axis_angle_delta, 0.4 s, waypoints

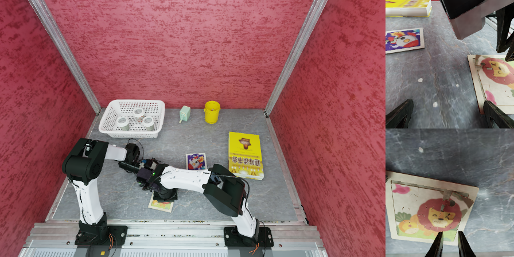R 144 40 36, 1 -3 -100, 1 -100 3, 18. L 259 104 15, -19 -90 -40, -98 21 0, 92. Camera -118 -66 866, 63 0 -78, 1 -100 1

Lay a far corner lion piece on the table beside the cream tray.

right position: 1.3 0.0 -0.1; rotation: 0.13 0.01 -0.99 22.5; gripper: 1.7
left position: 0.0 0.4 -1.1; rotation: 0.85 -0.49 -0.18 3.0; gripper: 9.3
